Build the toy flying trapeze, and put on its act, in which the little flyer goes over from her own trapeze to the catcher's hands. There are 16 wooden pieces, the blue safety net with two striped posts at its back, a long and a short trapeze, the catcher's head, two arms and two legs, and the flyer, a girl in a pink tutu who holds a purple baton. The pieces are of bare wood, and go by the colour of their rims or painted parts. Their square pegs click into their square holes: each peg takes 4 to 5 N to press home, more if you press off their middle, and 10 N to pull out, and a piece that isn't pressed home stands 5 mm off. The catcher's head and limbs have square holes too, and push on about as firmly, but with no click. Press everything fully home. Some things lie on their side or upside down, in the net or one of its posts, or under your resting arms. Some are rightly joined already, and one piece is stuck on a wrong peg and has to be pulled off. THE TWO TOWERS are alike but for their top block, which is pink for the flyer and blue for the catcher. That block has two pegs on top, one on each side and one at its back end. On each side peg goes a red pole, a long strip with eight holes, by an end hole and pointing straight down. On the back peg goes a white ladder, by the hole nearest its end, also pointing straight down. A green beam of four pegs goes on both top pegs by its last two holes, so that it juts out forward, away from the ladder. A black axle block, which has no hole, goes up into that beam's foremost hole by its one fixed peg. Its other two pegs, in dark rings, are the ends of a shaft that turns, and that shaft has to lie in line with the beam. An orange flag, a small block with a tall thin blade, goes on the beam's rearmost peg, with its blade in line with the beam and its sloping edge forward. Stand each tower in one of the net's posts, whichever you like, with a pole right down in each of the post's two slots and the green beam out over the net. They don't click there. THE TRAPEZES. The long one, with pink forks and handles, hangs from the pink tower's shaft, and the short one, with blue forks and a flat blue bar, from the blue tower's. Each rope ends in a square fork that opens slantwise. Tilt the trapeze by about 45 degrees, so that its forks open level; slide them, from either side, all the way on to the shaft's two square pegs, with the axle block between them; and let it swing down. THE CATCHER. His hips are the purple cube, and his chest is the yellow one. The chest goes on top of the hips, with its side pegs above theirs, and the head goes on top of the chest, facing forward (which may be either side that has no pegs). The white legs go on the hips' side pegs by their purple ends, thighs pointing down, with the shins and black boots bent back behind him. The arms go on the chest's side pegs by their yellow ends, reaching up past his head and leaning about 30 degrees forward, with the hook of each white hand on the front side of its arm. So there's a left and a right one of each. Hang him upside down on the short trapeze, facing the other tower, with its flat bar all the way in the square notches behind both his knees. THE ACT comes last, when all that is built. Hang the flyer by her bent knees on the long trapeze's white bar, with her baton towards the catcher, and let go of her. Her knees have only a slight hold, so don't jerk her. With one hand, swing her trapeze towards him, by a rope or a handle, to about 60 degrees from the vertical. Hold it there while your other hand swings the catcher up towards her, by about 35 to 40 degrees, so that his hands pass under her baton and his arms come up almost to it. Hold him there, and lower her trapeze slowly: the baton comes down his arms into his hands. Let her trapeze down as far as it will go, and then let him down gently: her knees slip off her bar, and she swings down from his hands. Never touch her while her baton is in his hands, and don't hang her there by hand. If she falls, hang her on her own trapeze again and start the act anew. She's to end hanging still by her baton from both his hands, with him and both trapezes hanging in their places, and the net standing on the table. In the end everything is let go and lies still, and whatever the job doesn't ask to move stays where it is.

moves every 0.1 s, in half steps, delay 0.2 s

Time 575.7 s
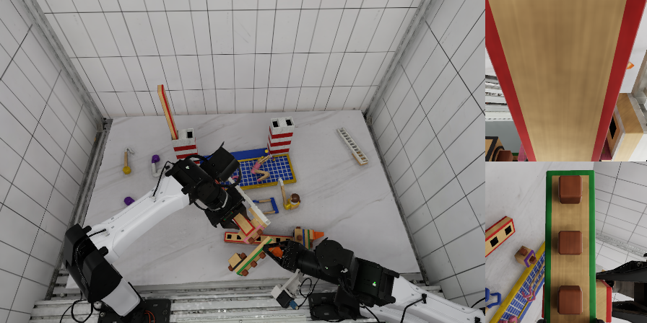C557 R516690302417538540457410495031 L500687320551584485574465558031

R497476507506502510490
R497476507506502510490
R496476505506502510490
R496476505506502510490
R496476505506502510490
R497476507506502510490
R497476507506502510490
R498486504503502505490 L503502493499498498490
R497494499501500502490 L505504490500498496490
R499500498500500500490 L506506487499498494490
L507506484498498492490
R500492500 L509498480500498488490
R498488501 L512492481502498487490
R498488501503500505490 L512490481501500490490
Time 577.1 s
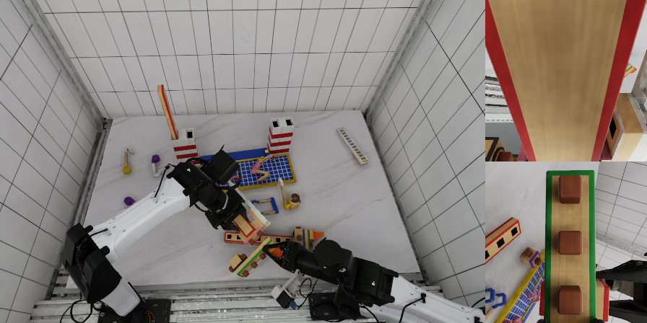C557 R516691302418540540455411496031 L500690319552584485572466561031

R498486501503500505490 L512486485502502492490
R498486501503500505490 L511490487500502493490
R498486501503500505490 L509490485501502495490
R497486502503500505490 L507490484
R497486502504500507490 L506490482
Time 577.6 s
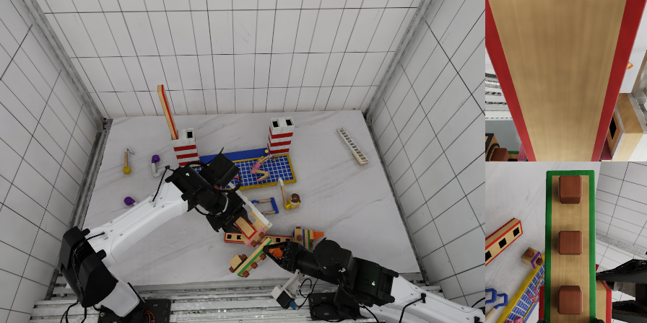C557 R516692302418541540454411496031 L502690318555582485570464561031

R497486502504500507490 L503492486
R497484502504500507490 L502492487
R497486502504500507490 L501492490
R497486502504500507490 L501492490
R497484502504500507490 L503492489
